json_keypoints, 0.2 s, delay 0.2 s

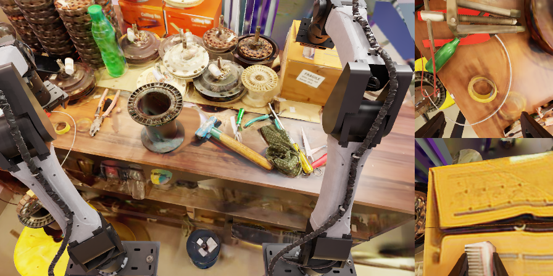R 576 -292 185, 60 -19 -78, -30 -95 0, 27. L 372 468 78, 15 16 -98, 79 -61 2, 78. Camera -102 11 686, 55 0 -84, 1 -100 1
{"right": {"points": [503.6, -269.6, 278.2, 582.8, -269.3, 185.0, 568.8, -314.3, 184.8]}, "left": {"points": [354.7, 448.5, 195.2, 411.1, 438.1, 79.0, 333.6, 497.9, 77.2]}}

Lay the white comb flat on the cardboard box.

{"right": {"points": [504.8, -267.7, 280.1, 582.5, -279.3, 188.8, 576.9, -298.5, 188.7]}, "left": {"points": [352.5, 446.8, 190.4, 404.7, 433.7, 72.5, 326.7, 492.7, 72.0]}}
